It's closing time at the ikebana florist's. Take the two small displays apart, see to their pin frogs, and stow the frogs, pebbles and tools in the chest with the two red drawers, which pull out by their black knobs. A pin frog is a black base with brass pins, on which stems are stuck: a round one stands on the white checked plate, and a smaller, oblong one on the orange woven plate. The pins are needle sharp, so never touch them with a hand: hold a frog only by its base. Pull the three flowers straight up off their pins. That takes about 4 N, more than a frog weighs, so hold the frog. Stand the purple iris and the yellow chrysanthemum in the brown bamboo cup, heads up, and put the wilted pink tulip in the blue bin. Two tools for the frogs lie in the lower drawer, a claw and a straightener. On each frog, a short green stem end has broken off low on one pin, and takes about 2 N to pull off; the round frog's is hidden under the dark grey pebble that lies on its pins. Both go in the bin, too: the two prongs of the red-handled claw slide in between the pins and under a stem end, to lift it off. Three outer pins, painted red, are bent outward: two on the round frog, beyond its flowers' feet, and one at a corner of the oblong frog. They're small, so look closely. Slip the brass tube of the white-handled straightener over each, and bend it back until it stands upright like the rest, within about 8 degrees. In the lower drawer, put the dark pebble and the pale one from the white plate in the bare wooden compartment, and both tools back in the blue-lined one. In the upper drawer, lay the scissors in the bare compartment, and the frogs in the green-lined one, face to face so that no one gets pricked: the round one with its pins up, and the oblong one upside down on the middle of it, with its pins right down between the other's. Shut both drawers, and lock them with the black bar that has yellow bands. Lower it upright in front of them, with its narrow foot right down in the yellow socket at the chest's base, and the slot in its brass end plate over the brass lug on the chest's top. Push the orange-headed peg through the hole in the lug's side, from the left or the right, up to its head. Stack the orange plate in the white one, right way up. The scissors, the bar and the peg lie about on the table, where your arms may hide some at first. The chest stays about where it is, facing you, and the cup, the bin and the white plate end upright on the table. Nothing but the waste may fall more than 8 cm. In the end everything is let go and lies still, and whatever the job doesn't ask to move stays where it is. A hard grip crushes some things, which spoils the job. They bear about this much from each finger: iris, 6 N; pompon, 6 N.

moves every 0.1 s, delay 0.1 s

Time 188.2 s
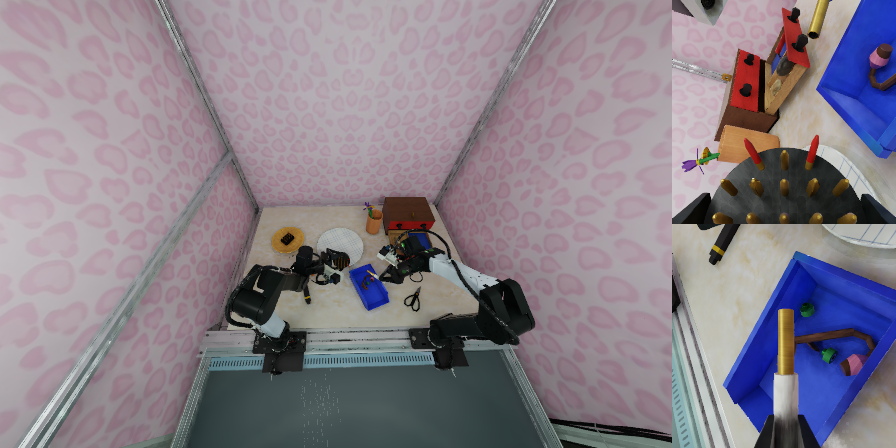C550 R546696335427568496546554571012 L508693355590525535493589455076

R459489513491523515490 L498500510521496498490
R464489516494521514490 L498489511518496498490
R472486519498518512490 L499480511515496497490
R477487521502513509490 L499482511512496497490
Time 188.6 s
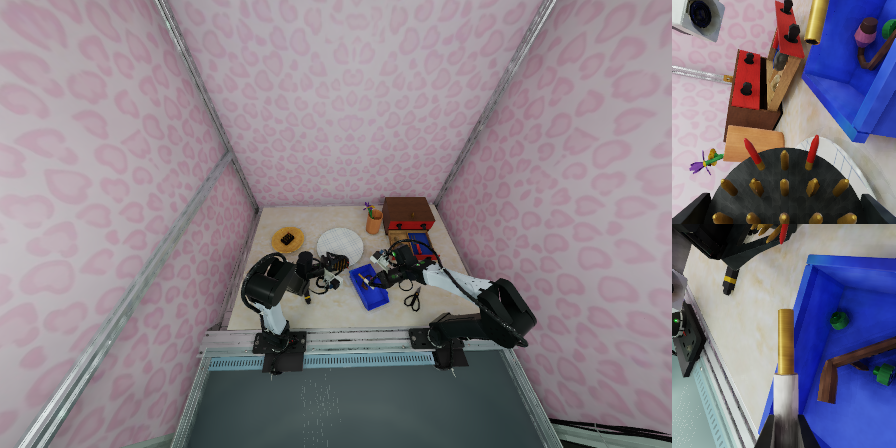C550 R535700331421562497552569550012 L508698355590521538492594466076

R480488520504510507490 L498486510509495498490
R483492518505507505490 L498488509508495498490
R486493519506505503490 L498490507506496499490
R488491522508503503490 L499493505504497499490
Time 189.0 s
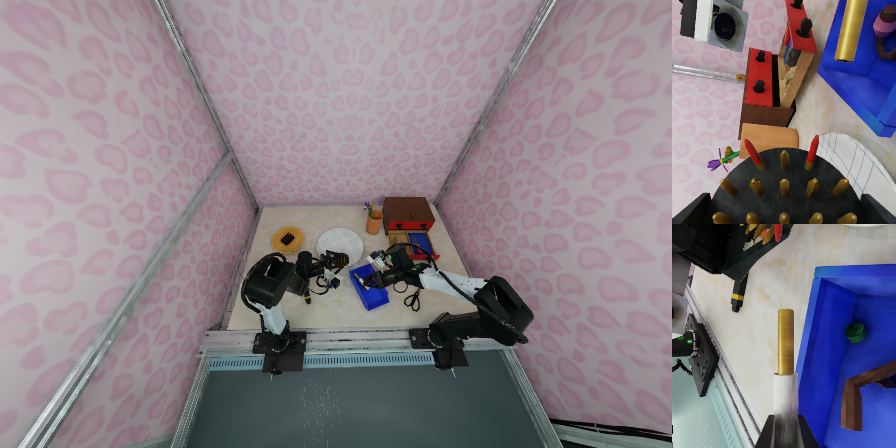C550 R530700331419559499553574541012 L508695357590517541494596472076

R488489524510502503490 L499497502
R486485526511501503490 L500498501
R485481528512501504490
R486480526513501504490
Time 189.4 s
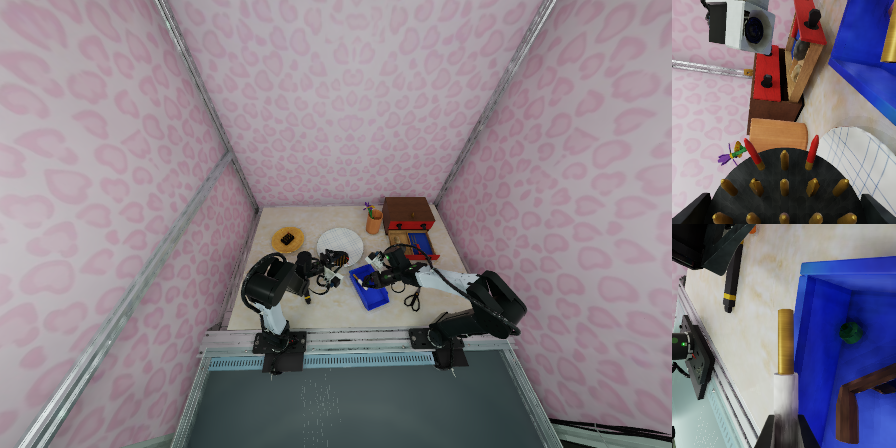C550 R529703332420560498555574539012 L508694358589515543495597475076

R489482523512501504490
R491483520512501504490
R491482520512502504490
R491482520512502504490
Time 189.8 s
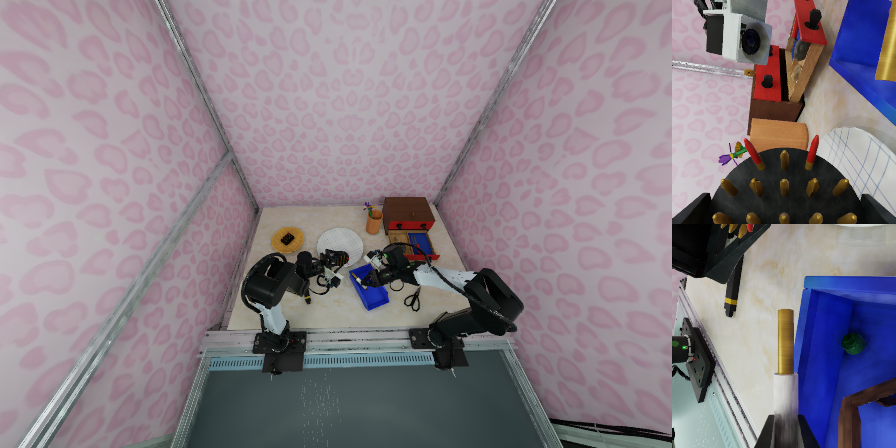C550 R528703333420560498555574539012 L508693358589515543495597475076

R492482520512502504490
R493483518511501504490
R495487513508501503490
R497491508505500502490
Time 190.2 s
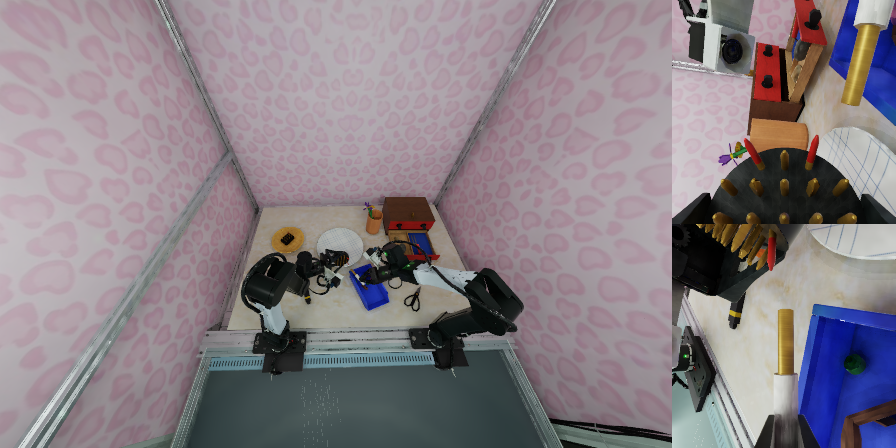C550 R526700337419559503554572543012 L508693358589515543495597475076

R499495504503500501490
R500497501
hold
hold
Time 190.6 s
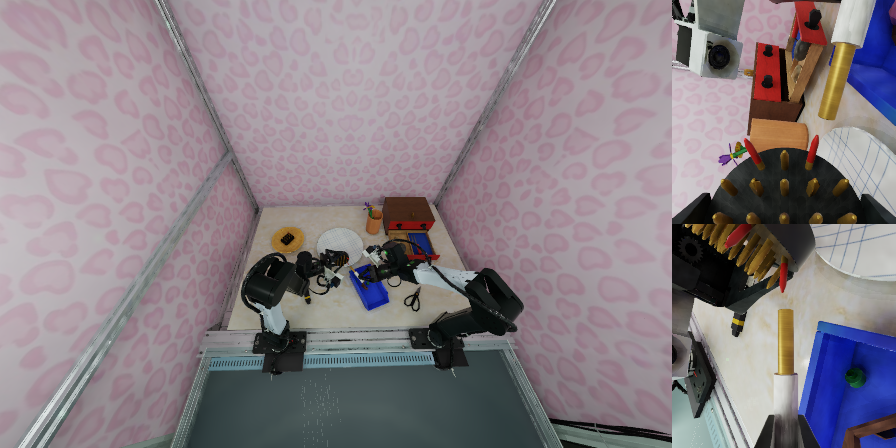C550 R526698338418557505553572545012 L508693358589515543495597475076

hold
hold
hold
hold
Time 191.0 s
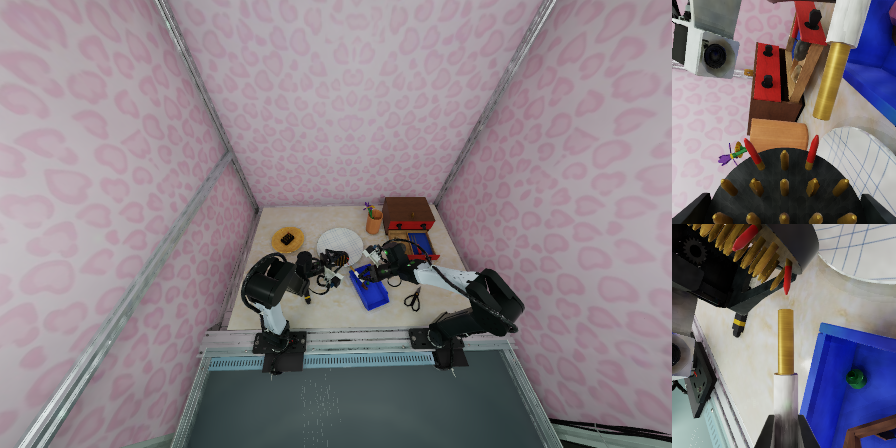C550 R526698338418557505553571546012 L508693358589515543495597475076

hold
R500501501498502499490
R498501502496505498490
R496499503496505498490
R493497503496504498490
R494496503497503499490
R497499501497502499490
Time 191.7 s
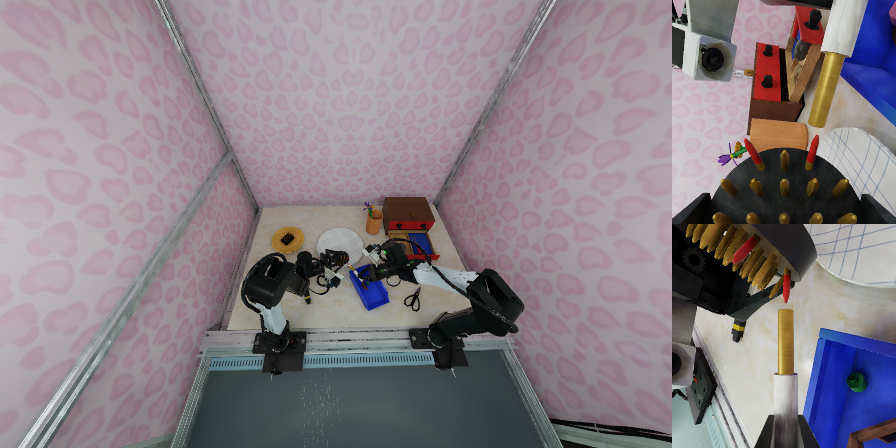C550 R524697339419558507554571544012 L508693358589515543495597475076

R500504499496502498490
R500504498496501498490
R500504498496501498490
R500504498497501499490
